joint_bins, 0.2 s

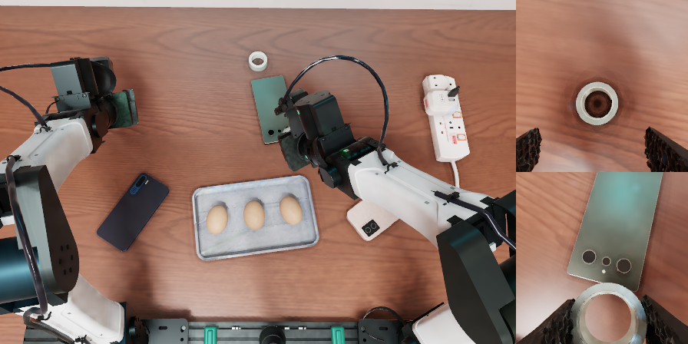R joints 29 103 56 -6 -1 0, 383 -41 71, 53 30 -80, 49 -87 0, 43. L joints 9 107 61 -7 1 1, 452 335 70, 60 10 -79, 15 -99 -1, 69. Camera 64 35 785, 32 -1 -95, 0 -100 1

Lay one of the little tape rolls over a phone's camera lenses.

128 128 127 130 128 128 101 128 127 127 128 128 128 184
